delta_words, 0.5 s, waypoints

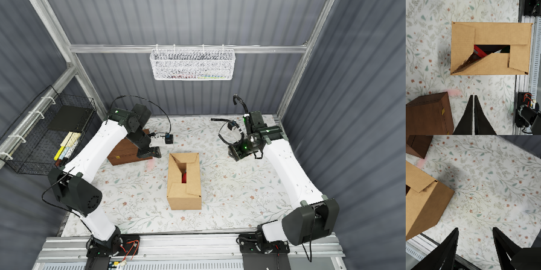R 144 646 443, -28 88 38, 84 3 55, 59. L -183 650 423, 39 92 -1, 5 -3 -100, 0. Camera 877, 0 77 64, 100 0 0

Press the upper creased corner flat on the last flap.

R right 15 up 3 away 7 tipaway 2 cw 5 tipright 1 open 1 L right 1 up 7 away 7 tipaway 2 ccw 1 tipright 1
